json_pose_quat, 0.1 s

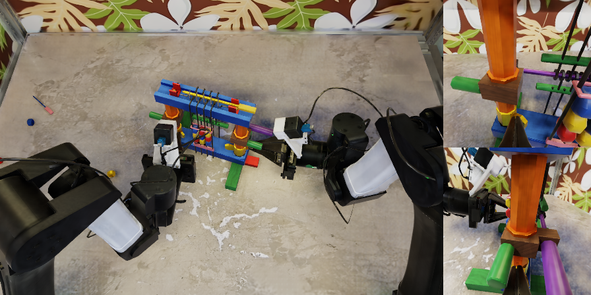R 343 -63 78, 20 97 -10, 98 -20 4, 0. L 365 98 75, 98 -12 -19, -12 -99 1, 0. Camera -6 -5 720, 48 1 -88, 1 -100 -1
{"right": {"position": [0.343, -0.063, 0.078], "rotation": [0.413, -0.565, -0.480, -0.529], "gripper": 0.000}, "left": {"position": [0.365, 0.098, 0.075], "rotation": [0.043, 0.769, -0.041, 0.637], "gripper": 0.000}}

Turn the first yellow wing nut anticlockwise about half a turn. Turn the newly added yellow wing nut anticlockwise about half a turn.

{"right": {"position": [0.352, -0.065, 0.068], "rotation": [0.427, -0.565, -0.486, -0.512]}, "left": {"position": [0.368, 0.094, 0.070], "rotation": [0.021, 0.766, -0.014, 0.642]}}
